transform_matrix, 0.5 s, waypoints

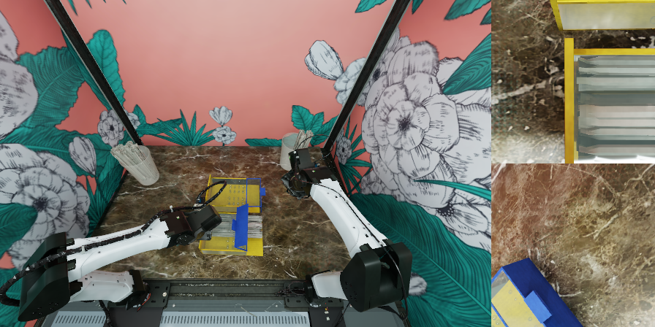R 348 -246 175, 47 2 -88, -68 -64 -37, 22. L 208 102 83, 41 -1 -91, -3 -100 0, 4. Camera -52 -61 799, 64 -1 -77, 0 -100 1
right matrix: 0.568 -0.676 0.469 0.348 -0.772 -0.636 0.019 -0.246 0.286 -0.372 -0.883 0.175; gripper: 0.022
left matrix: 0.912 -0.033 0.410 0.208 -0.031 -0.999 -0.010 0.102 0.410 -0.004 -0.912 0.083; gripper: 0.004

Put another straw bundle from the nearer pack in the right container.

right matrix: 0.287 -0.953 0.096 0.213 -0.934 -0.256 0.249 -0.162 -0.213 -0.161 -0.964 0.100; gripper: 0.023
left matrix: 0.911 -0.034 0.410 0.208 -0.033 -0.999 -0.009 0.102 0.410 -0.006 -0.912 0.083; gripper: 0.001
